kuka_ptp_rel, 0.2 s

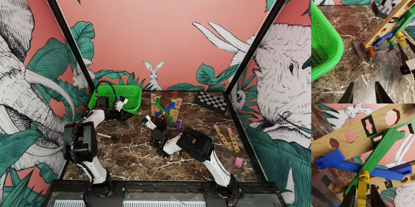R joints 59 132 65 72 73 -72, 383 8 130, 96 -27 1, -11 -37 92, 22. L joints 7 100 64 -25 52 23, 398 216 142, 38 -76 -53, -63 -63 45, 32. Camera -122 54 879, 64 0 -77, 1 -100 1

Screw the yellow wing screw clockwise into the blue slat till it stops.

R: PTP_REL {A1 0.11, A2 0.08, A3 0.24, A4 -0.37, A5 0.38, A6 0.06}
R: GRIP(9.8)
L: GRIP(32.1)
